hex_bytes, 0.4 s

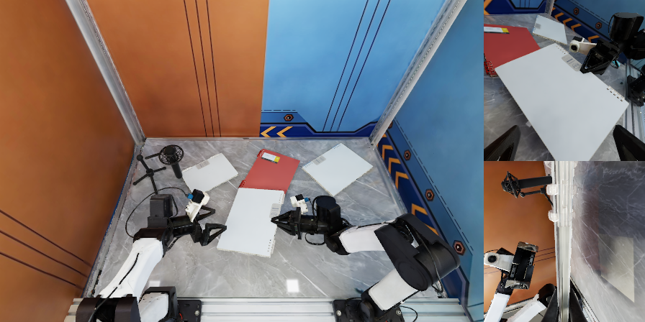R 113 788 373, -93 29 23, 25 95 -16, 9. L -84 731 351, 88 34 34, 46 -38 -80, 94. Camera 890, 0 77 63, 100 0 0

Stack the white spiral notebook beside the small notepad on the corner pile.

8E87DC6CE86F9D28E8F6482A84B8BA8BE878B71013
